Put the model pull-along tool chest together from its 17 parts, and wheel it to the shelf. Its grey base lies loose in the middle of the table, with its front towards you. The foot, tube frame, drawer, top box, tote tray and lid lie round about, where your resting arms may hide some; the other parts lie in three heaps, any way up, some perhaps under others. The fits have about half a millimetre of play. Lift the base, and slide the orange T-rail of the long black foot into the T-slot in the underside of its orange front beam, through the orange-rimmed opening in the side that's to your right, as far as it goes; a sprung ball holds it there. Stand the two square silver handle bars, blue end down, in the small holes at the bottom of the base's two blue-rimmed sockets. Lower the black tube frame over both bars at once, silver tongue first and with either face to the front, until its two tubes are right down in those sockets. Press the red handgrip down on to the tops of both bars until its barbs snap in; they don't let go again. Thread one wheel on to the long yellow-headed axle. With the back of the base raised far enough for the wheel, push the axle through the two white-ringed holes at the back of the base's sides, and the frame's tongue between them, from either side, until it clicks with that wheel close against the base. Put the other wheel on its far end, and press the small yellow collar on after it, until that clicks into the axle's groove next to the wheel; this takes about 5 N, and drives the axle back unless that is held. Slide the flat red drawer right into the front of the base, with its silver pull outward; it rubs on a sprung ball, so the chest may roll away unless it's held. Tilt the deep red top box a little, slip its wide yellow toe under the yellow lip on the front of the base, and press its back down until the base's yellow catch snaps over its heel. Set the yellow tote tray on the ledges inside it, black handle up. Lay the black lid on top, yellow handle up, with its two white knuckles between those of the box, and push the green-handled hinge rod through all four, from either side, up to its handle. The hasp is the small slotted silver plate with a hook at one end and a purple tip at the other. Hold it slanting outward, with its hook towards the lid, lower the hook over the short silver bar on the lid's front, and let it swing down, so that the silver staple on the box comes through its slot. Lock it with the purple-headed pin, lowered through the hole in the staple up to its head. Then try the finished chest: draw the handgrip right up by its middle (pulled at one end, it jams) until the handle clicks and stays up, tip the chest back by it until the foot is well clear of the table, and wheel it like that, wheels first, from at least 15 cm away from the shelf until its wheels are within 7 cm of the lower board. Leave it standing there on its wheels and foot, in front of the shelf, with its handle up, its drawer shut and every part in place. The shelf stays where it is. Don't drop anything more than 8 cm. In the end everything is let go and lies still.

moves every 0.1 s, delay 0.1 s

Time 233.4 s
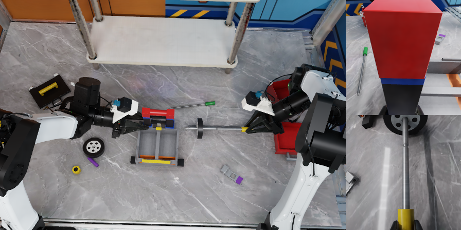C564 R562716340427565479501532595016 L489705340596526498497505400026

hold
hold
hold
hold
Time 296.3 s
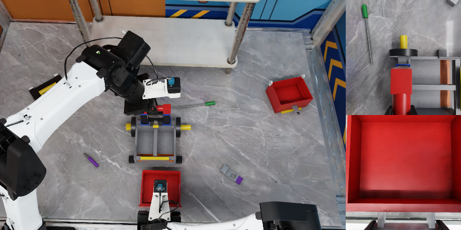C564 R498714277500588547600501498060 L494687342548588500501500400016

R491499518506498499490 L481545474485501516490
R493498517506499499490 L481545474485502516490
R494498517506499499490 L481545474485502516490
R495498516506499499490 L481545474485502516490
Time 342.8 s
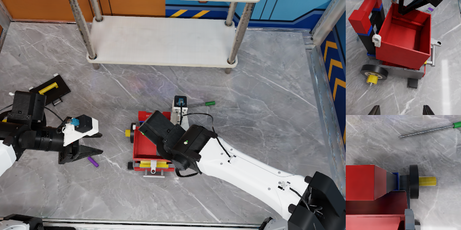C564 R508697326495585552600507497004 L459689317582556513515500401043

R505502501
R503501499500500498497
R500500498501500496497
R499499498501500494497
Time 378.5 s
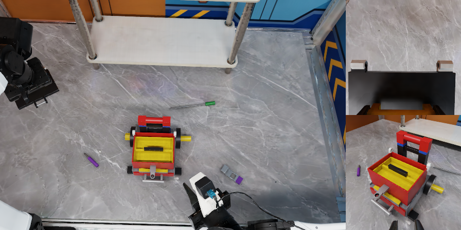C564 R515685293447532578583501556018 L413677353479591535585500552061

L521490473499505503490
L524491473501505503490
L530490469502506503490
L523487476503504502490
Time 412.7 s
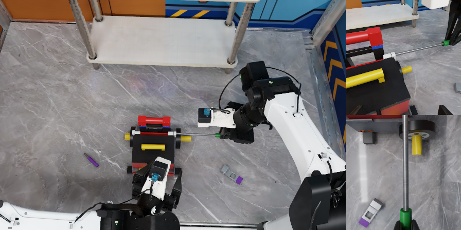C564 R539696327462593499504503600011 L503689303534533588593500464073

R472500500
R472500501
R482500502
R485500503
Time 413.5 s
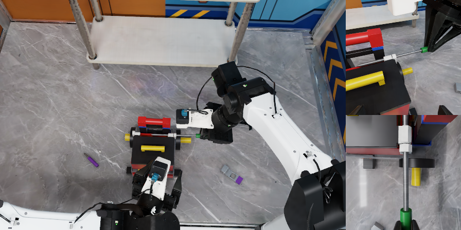C564 R525696327462592498502503600011 L503689303534533588593500464073

R494499503
R492499504501500500490
R492500504
R492500503
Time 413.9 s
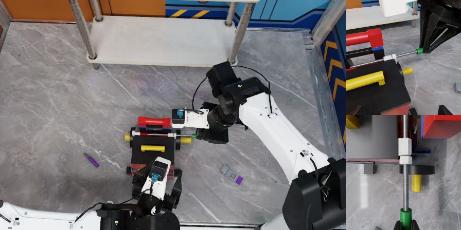C564 R523696327461592498502503600011 L503689303534533588593500464073

R492499503
R494499503
R497500503
R500500503
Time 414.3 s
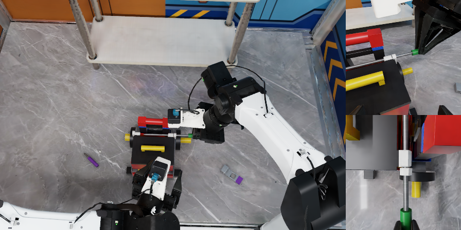C564 R520696327461592498502503600011 L503689303534533588593500464073

R501500503
R501500503
R501500503
R501500503
R501500502
hold
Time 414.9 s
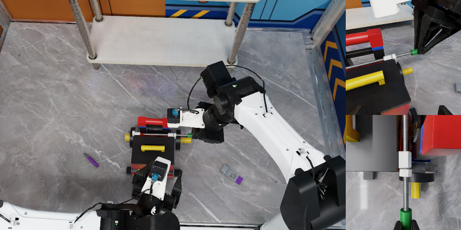C564 R520696327461592498502503600011 L503689303534533588593500464073

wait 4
R497499500
R494499500
R491499499501501499490
R489500498
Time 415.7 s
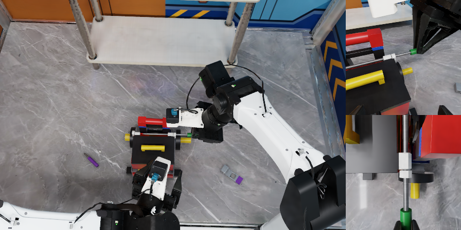C564 R519696327462593499502502600011 L503689303534533588593500464073

R490500498501502500490
R492500498
R494500499500503500490
R495500499
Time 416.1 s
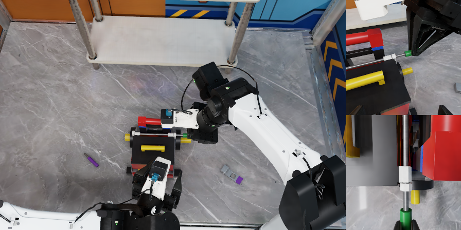C564 R517696327463593500503501600011 L503689303534533588593500464073

R494500499
R492499499
R491499500
R490500500
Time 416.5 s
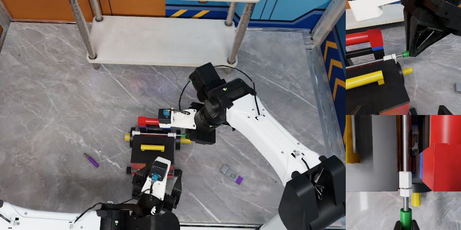C564 R515696327463593501505501600011 L503689303534533588593500464073

R490500500
R490500500
R493500500
R495500500
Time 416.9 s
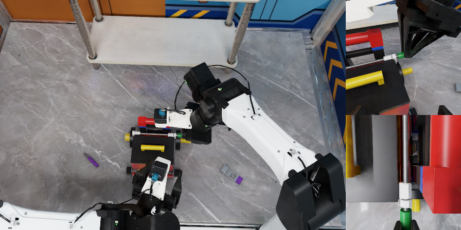C564 R513696327464593500505502600011 L503689303534533588593500464073

R497500500
R497500500
R497500501
R498500500
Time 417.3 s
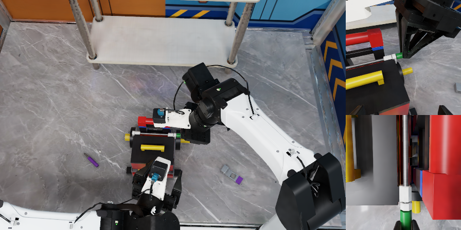C564 R512696327463593501505502600011 L503689303534533588593500464073

hold
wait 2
R499499500500500501522
R499499500500500501522
R499500500500500501518
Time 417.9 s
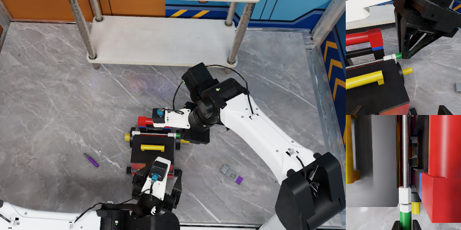C564 R512696327463593501505501600022 L503689303534533588593500464073

hold
R501500498
R501500498
R501500498
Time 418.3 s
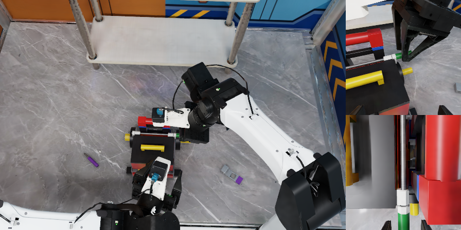C564 R511696328462593501505501600031 L503689303534533588593500464073

R502500498
R509493498
R517486498499501499500
R527477496499501498500
R535469496500502498500
R537477489500507495500
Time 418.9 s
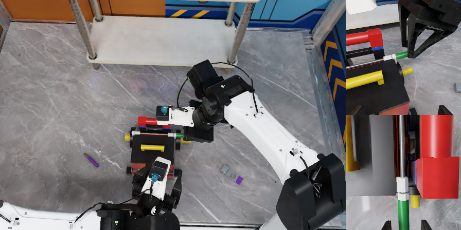C564 R516693328463593500507503600031 L503689303534533588593500464073

R536491482498512491500
R537506477496517487500
R540516476494521484500
R541519477494524483510
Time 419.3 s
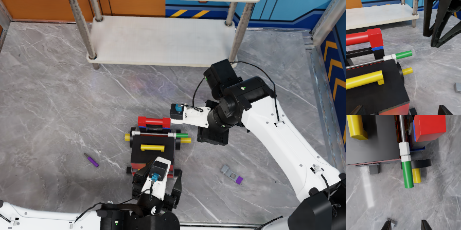C564 R525690323468595503519503598031 L503689303534533588593500464073

R541517479496524483510
R541516480497525483505
R542516480497525482500
R540517482497524483500
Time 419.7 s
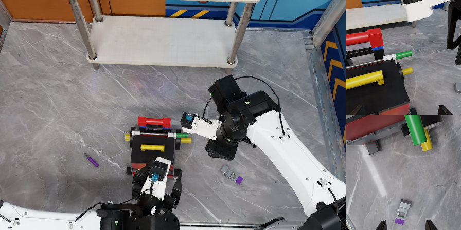C564 R534695316482598503540505592040 L503689303534533588593500464073

R537517484497522484500
R529513489498516488500
R521513494500511491500
R515514497501506494500
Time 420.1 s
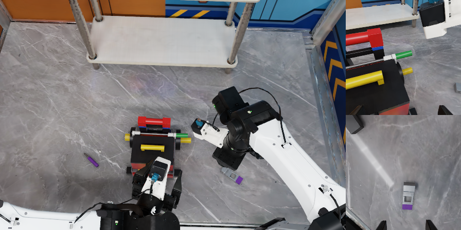C564 R542700312493600501556503583040 L503689303534533588593500464073

R511515499501503495500
R509512501502502496500
R508510503503502497500
R508510502502501497500
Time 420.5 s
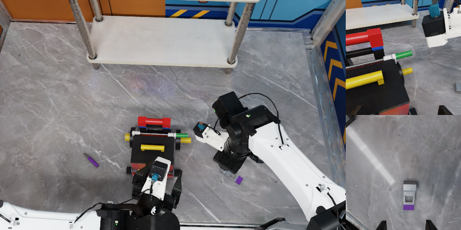C564 R544704310496600500559502581040 L503689303534533588593500464073

R508511502502501497500
R507510502502501497500
R507511501502501497500
R507509501501501497500
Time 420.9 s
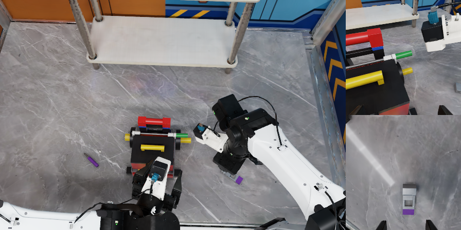C564 R544706311495600501559502581040 L503689303534533588593500464073

R507506501501501496500
R507504502501501496500
R508503501501501496500
R508503500500501496500
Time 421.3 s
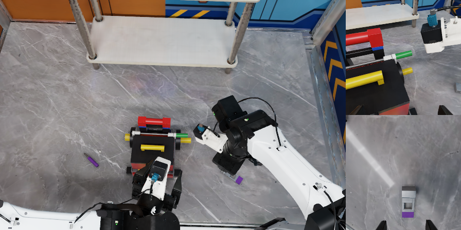C564 R544707311495600502559501580040 L503689303534533588593500464073

R508503500500500496500
R507503499500500497500
R505503499
R504502499
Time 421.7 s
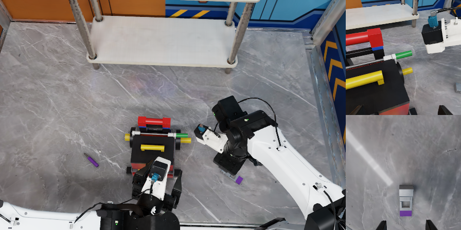C564 R545708311498600502560500580040 L503689303534533588593500464073

hold
hold
hold
hold
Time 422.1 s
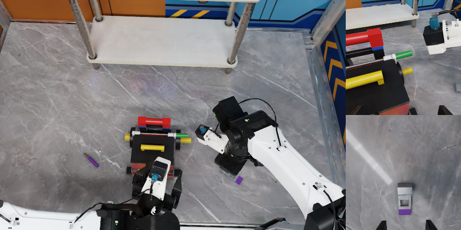C564 R546708311499600502560499580040 L503689303534533588593500464073

hold
R500513500
R500524499
R500526499499501500500
R498523503
R496519507
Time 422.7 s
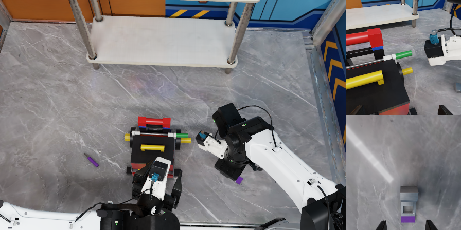C564 R547715309500600500560500580040 L503689303534533588593500464073

R497517506
R497513505
R497510505
R497509504
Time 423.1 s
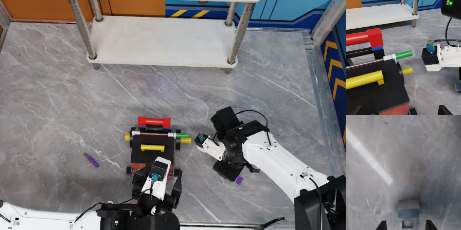C564 R547720310499600500560500580040 L503689303534533588593500464073

R498510503
R499510502
R498510502
R498508502
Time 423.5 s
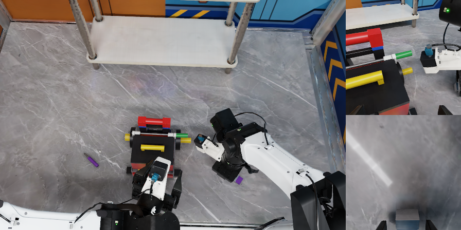C564 R546723310499600501560500580040 L503689303534533588593500464073

R498505502
R498502502
hold
hold
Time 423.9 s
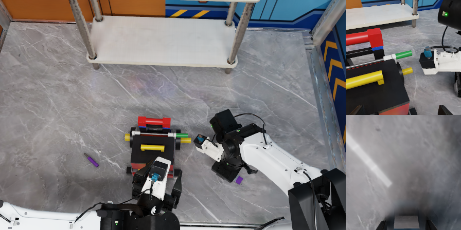C564 R546724311499600502560499580040 L503689303534533588593500464073

hold
hold
hold
R499500500499500500469
R500500499499500500469
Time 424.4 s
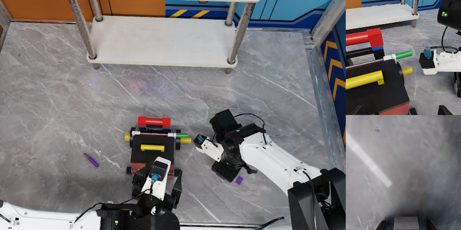C564 R546725311499600502560499580033 L503689303534533588593500464073

R500500499499500500484
R500500498499500501488
R500501498499500501488
R499500498499500501488
R499487498 L494487507501507500493
R500475498 L488475514501515500493
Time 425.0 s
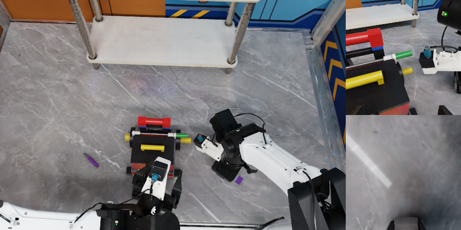C564 R546724311499600502560499580022 L503689303534533588593501463072

R496459498501498505490 L484463519501522499500
R492446500504496509490 L485454522502526498500
R487437497506494515490 L491456517502530499500
R484435493506491519490 L493464513503533502500
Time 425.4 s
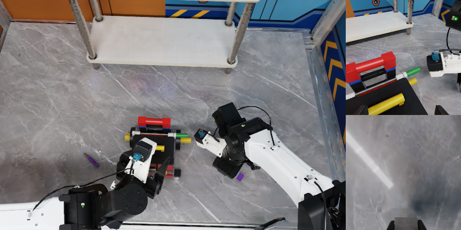C564 R545714312494600504560501580022 L496677310548532582587497450067

R483440490505490520490 L494474508502532504500
R483445489504490519490 L496482504502532505500
R484453490503491517490 L500485499501529504500
R484454491504491517490 L500483499502529502500
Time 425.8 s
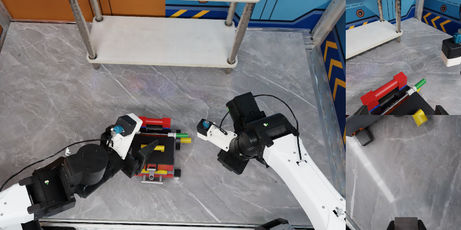C564 R540697311476597509554505584022 L490670318564533569574499432067

R484452491505491518490 L499481500502528500500
R484452492506491518490 L498481500503526498500
R482450493507490519490 L498483499503527498500
R481449492507490519490 L499486498503528498500
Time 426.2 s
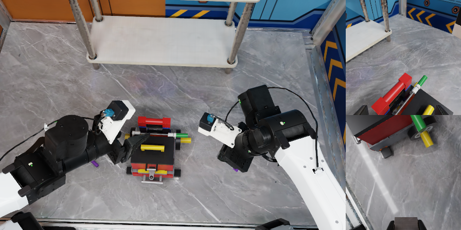C564 R536685310461592510548511587022 L486667322575536555559499419067

R482452493507491518490 L499489499503526498500
R477452496508490520490 L497492500503528498500
R473453498509490522490 L494494502503531497500
R477463499507491518490 L496493500503525497500
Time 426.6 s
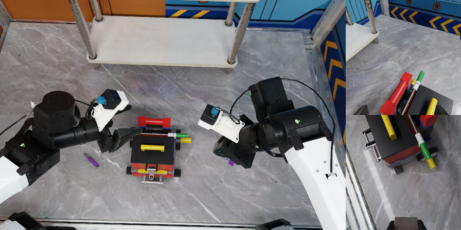C564 R531673310446583512540513591022 L483667327585537539542498409067

R473469504508491520490 L495495498504527497500
R469473511509490522490 L493496498504530496500
R461476519511490525490 L492497504504531496500
R456480524512489527490 L490501504503530496500
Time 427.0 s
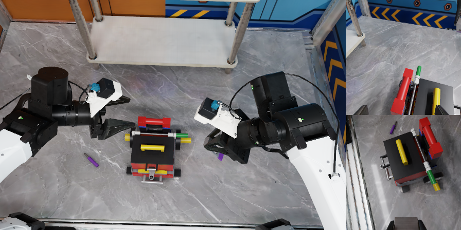C564 R524666312432573511532516594022 L480668332591537520522498402067

R466485518511491521490 L496499492502525496500
R463484518511491522490 L504498486502517495500
R460482521512491524490 L511498483501511495500
R467483516510492520490 L511496488501507495500
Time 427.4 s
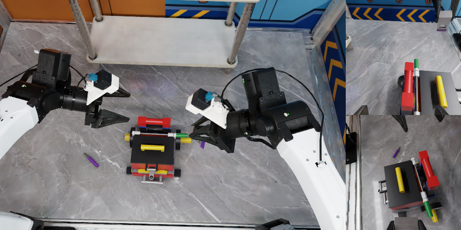C564 R514665318419558510522515596022 L479670334593537503503499400067

R465483519511492521490 L514499491501505496500
R463480520512492522490 L515502493500504496500
R468481516511492520490 L513502494499503497500
R470481516510493519490 L508501497499502497500
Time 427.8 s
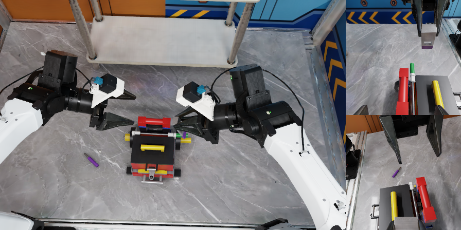C564 R504666324411544508515513598022 L482670332594535500499501400067

R473479514511493518490 L503500499
R473479512511493518490 L501502499
R476481509510493516490 L501502498
R483482506509495513490 L501503498
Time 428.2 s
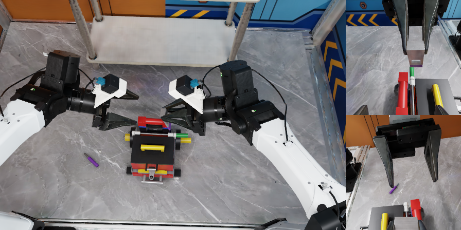C564 R497665329405531506509510599022 L484670332594534499499502400067

R486483504508495511490 L501502498
R488486503508496510490 L501501498
R489490502507496509490 L501499498
R490493502506496508490 L501498498
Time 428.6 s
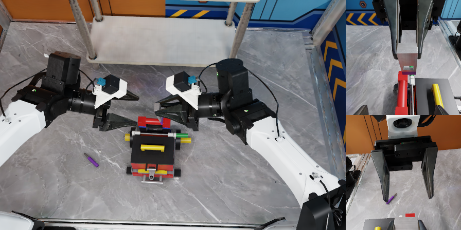C564 R494664331403524504506508600022 L484671332594534499499501400067

R490492502507496507490 L500499498
R490491502507496508490
R492491500507497506490
R494490498506497505490
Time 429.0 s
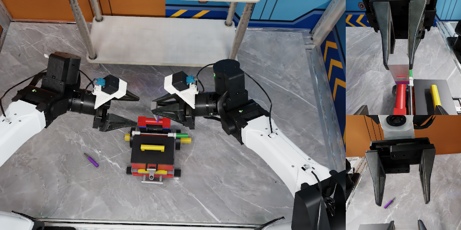C564 R492665333402519503505507600022 L484671332594533498498500400067

R495488497506498504490
R496489496505498504490
R497490496505498503490
R497491496505498503490
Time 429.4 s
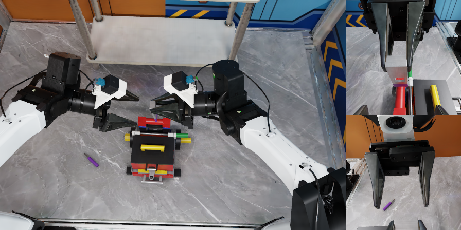C564 R491665333402518503504505600022 L484671332594533498498500400067

R498491497504498502490
R499493497503499502490
R500495498
R500495499
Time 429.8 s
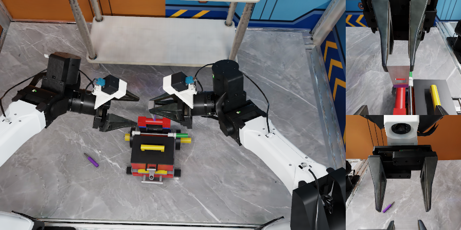C564 R490664333401516502502503600022 L484671332594533498498500400067

R500496499
R501496499
R501497499
R500498499
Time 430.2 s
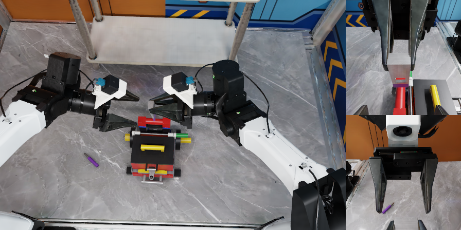C564 R490663333401515502502502600022 L484671332594533498498500400067

hold
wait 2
L506502500
L511504500
L516505501
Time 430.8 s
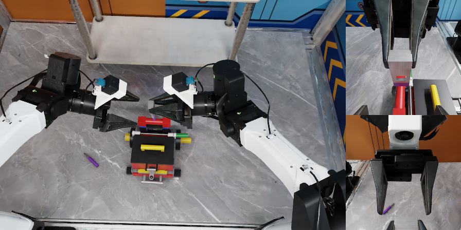C564 R490662332401515502502502600022 L484671331594533497497500400067

L518505503
L517506507500498501500
L515507508
L513507509500497501500
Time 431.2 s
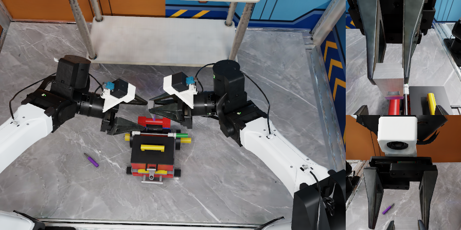C564 R490662332401515502502502600022 L489672330595532495495499400067

L509505508501497501500
L508504508501497501500
L509505507501497501500
L511506506
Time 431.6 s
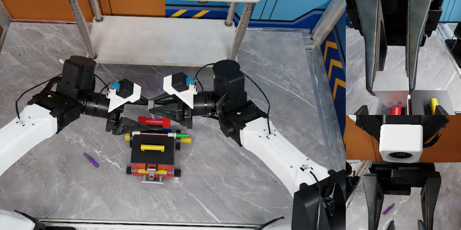C564 R490662332401515502502502600022 L492673330595532495496498400066

L511507506
L508505507
L505503508
L503503508
